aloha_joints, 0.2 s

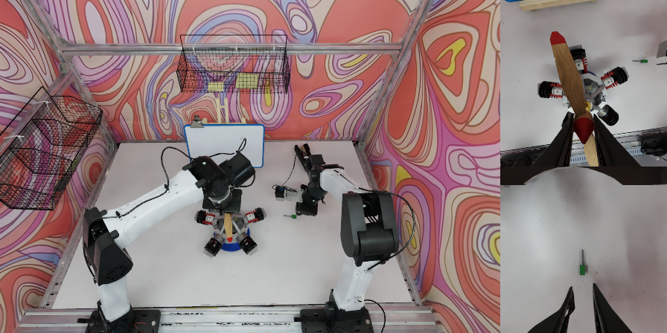R joints 4 106 72 -50 -14 -72, 350 -235 59, 7 25 -96, 98 -21 2, 24. L joints -51 109 108 -77 -11 -43, 280 12 198, 28 -4 -96, -12 -99 1, 25. Camera -124 -58 881, 64 0 -77, -1 -100 0
[-0.887, 1.902, 1.884, -1.336, -0.185, -0.748, 0.29, 0.077, 1.855, 1.252, -0.873, -0.249, -1.263, 0.28]

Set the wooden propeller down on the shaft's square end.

[-0.906, 1.929, 1.930, -1.365, -0.217, -0.789, 0.00, 0.075, 1.863, 1.259, -0.884, -0.265, -1.260, 0.27]
